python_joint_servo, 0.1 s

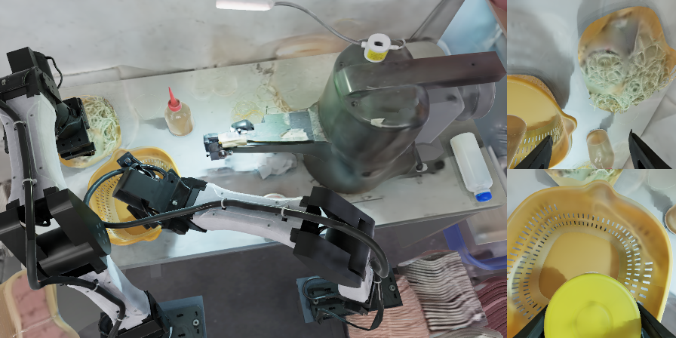R joints 61 109 82 -29 15 20, 269 183 106, 47 35 -81, 60 -80 0, 74. L joints 14 113 107 -73 3 -87, 407 313 156, 20 1 -98, 96 19 20, 69. Camera -18 17 874, 38 -7 -92, -16 -99 1
right.servo_j([1.067, 1.904, 1.422, -0.512, 0.255, 0.355])
right.gripper.move(0.074)
left.servo_j([0.242, 1.969, 1.861, -1.278, 0.046, -1.521])
left.gripper.move(0.069)

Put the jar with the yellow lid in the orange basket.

right.servo_j([1.066, 1.904, 1.404, -0.506, 0.249, 0.358])
right.gripper.move(0.033)
